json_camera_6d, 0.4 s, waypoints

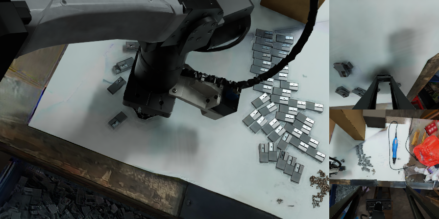R 355 23 472, 1 -6 100, 94 33 1, 93. L -27 -7 741, -18 44 88, -22 85 -48, 26. Camera 699, 15 -38 -91
{"right": {"position": [0.355, 0.023, 0.472], "rotation": [0.330, -0.942, -0.062, 0.944, 0.330, 0.013], "gripper": 0.093}, "left": {"position": [-0.027, -0.007, 0.741], "rotation": [0.958, 0.281, 0.055, -0.222, 0.851, -0.476], "gripper": 0.026}}

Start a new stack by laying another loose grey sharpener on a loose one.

{"right": {"position": [0.355, 0.023, 0.472], "rotation": [0.329, -0.942, -0.062, 0.944, 0.329, 0.013], "gripper": 0.093}, "left": {"position": [-0.027, -0.008, 0.741], "rotation": [0.961, 0.271, 0.063, -0.210, 0.854, -0.475], "gripper": 0.040}}
